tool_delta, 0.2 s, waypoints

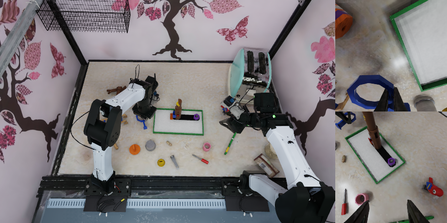R 255 739 379, -52 74 43, 63 0 77, 55. L -108 867 446, -2 100 -6, 88 -1 -48, 8. Camera 918, 0 87 49, 100 0 0

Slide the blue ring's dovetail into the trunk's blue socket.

R500500500500500500501 L515507488500500471492
